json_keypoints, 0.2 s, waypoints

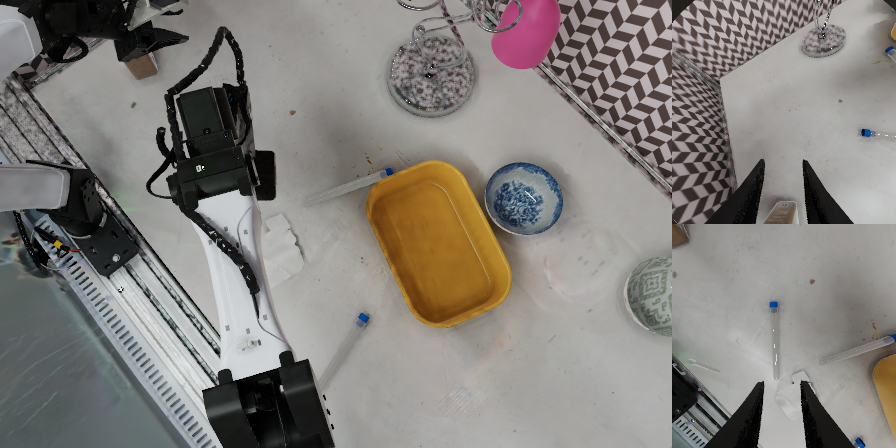R 227 158 117, 23 26 -94, 77 -64 1, 38. L 291 402 142, 74 -21 -64, -46 -85 -24, 39. Camera 148 -133 900, 16 19 -97, 76 -65 0
{"right": {"points": [199.8, 126.8, 229.0, 204.8, 177.1, 116.4, 249.5, 139.6, 116.7]}, "left": {"points": [203.0, 426.9, 218.9, 277.9, 376.3, 134.7, 305.0, 426.8, 149.1]}}

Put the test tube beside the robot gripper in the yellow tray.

{"right": {"points": [196.1, 136.2, 226.6, 194.7, 181.5, 111.8, 240.5, 145.7, 111.8]}, "left": {"points": [203.0, 426.8, 219.0, 278.2, 376.7, 134.9, 304.7, 426.2, 149.1]}}
